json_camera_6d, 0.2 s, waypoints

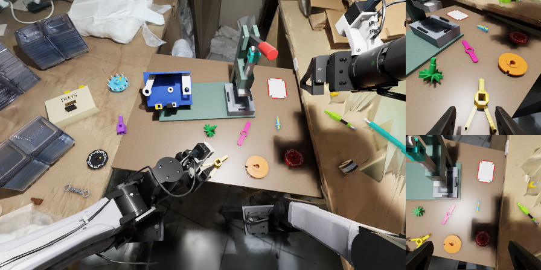R 269 -116 376, -3 -9 100, 100 -6 2, 92. L 12 80 526, 69 -29 66, 62 70 -35, 48. Camera 599, 1 -41 -91
{"right": {"position": [0.269, -0.116, 0.376], "rotation": [-0.059, -0.994, -0.094, 0.998, -0.062, 0.023], "gripper": 0.092}, "left": {"position": [0.012, 0.080, 0.526], "rotation": [0.364, -0.651, -0.666, 0.621, 0.702, -0.348], "gripper": 0.048}}

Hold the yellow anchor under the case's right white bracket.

{"right": {"position": [0.269, -0.116, 0.376], "rotation": [-0.059, -0.994, -0.094, 0.998, -0.061, 0.023], "gripper": 0.092}, "left": {"position": [0.009, 0.100, 0.532], "rotation": [0.412, -0.614, -0.673, 0.569, 0.750, -0.337], "gripper": 0.048}}
